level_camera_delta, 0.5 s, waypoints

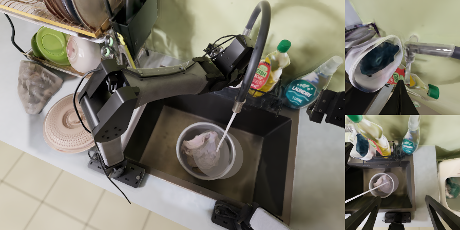R 374 388 187, 18 88 44, 92 0 -39, 92. L 244 479 422, 61 48 63, 33 -88 34, 0. Camera 907, 1 90 43, 100 -1 0

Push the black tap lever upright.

L517510516502500499500
